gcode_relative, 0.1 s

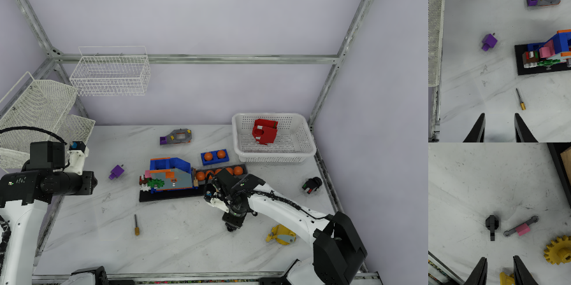R 209 -128 100, 12 3 -99, 88 -46 9, 30. L 251 326 269, 52 0 -85, 0 -100 1, 31. Camera -120 -41 891, 65 -2 -76, -2 -100 1

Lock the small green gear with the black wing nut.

T1 G91 G1 X-0.4 Y-0.5 Z-2.4 A0.1 B0.1 C-0.3 S29.6
T2 G91 G1 X0.0 Y0.0 Z0.0 A0.0 B0.0 C0.0 S30.5
